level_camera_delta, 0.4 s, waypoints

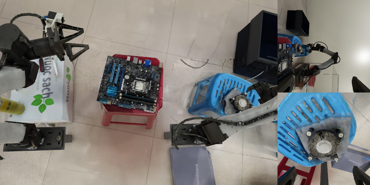R 641 823 180, 2 100 0, 45 -1 -90, 92. L -124 548 300, 96 1 28, 0 -100 2, 93. Camera 1219, 10 97 24, 100 -10 0

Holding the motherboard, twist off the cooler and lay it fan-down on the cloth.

R498487499499500502501 L500500500500502500500
